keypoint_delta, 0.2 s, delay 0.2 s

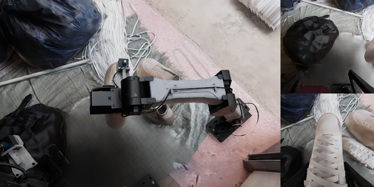R -72 701 227, -24 86 44, 97 24 6, 71. L -273 618 2, -32 86 38, 80 3 60, 95. Camera 933, 0 95 30, 100 0 0

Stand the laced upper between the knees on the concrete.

R552474526513498517503498501 L523506524506497504508506502
